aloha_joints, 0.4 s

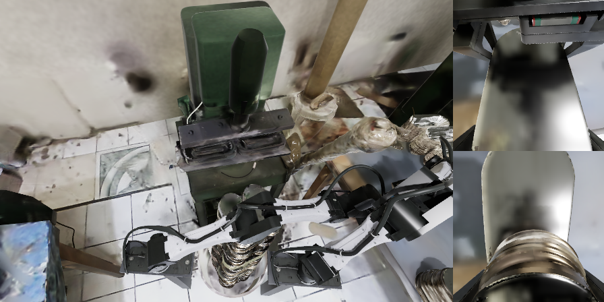R joints -55 112 86 -53 6 20, 223 -576 76, 3 -21 -98, -97 -25 2, 83. L joints -74 159 137 -6 3 3, 200 -474 75, 21 -87 -46, -98 -22 -3, 91. Camera -127 30 842, 56 2 -83, 6 -100 2
[-1.284, 2.779, 2.398, -0.103, 0.055, 0.051, 0.99, -0.966, 1.962, 1.494, -0.922, 0.099, 0.347, 0.90]

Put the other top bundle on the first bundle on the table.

[-1.284, 2.650, 2.183, -0.091, 0.064, 0.020, 1.00, -0.987, 2.077, 1.722, -1.036, 0.092, 0.330, 0.55]
